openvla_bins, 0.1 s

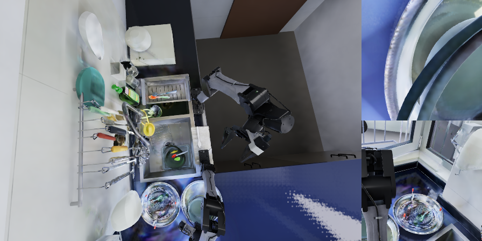R 194 119 536, -59 81 6, -81 -58 -13, 92. L 98 637 886, 5 2 100, 39 -92 0, 8. Camera 1065, 0 -16 -99

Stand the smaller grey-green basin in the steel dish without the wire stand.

128 128 128 128 128 128 254 127 130 128 125 127 128 0
